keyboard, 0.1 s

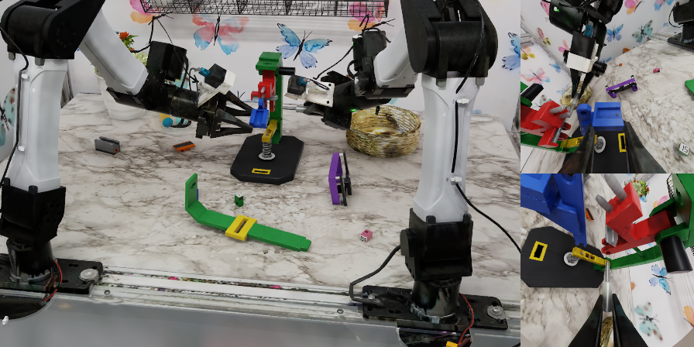R 99 481 1149, -60 48 65, 14 -73 67, 12. L -24 474 1082, 97 23 -7, -17 45 -88, 34. Camera 617, 0 48 88, 100 0 0

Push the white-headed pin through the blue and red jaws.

R> x11 L> f1 w2 x11
